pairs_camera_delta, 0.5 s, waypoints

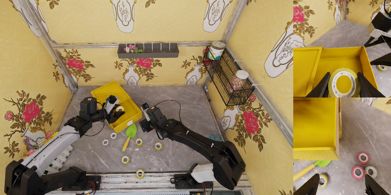R 0 136 823, -41 -1 91, 83 -43 36, 77. L -147 68 774, 74 -17 65, 58 66 -48, 48. Camera 885, -2 -65 -76

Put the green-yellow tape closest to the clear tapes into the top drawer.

R: position x=+35 y=-8 z=+67 rotation rx=-11.7 ry=+3.0 rz=-9.4 grip=-1 | L: position x=+0 y=-16 z=-8 rotation rx=+2.4 ry=-0.1 rz=-1.5 grip=-5
